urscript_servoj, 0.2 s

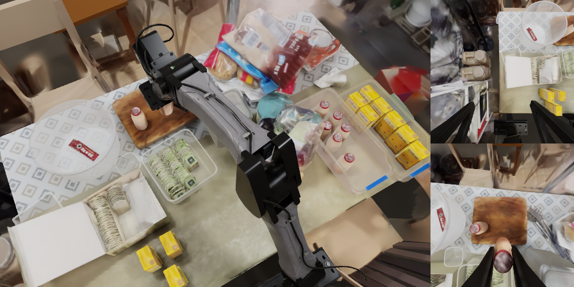R joints 10 126 123 -53 4 3, 552 -157 169, 54 4 -84, 9 -100 2, 29. L joints 13 78 100 -84 6 12, 280 291 306, 47 1 -88, 1 -100 -1, 92. Camera 76 -56 828, 38 -21 -90, -48 -88 0
servoj([0.1669, 2.1996, 2.1396, -0.9257, 0.0661, 0.0444]) # right
rq_move(173) # right
servoj([0.2316, 1.3539, 1.7437, -1.4689, 0.1118, 0.2029]) # left
rq_move(0) # left

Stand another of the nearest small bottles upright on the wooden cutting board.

servoj([0.1864, 2.2355, 2.0709, -0.7524, 0.0754, 0.0792]) # right
rq_move(202) # right
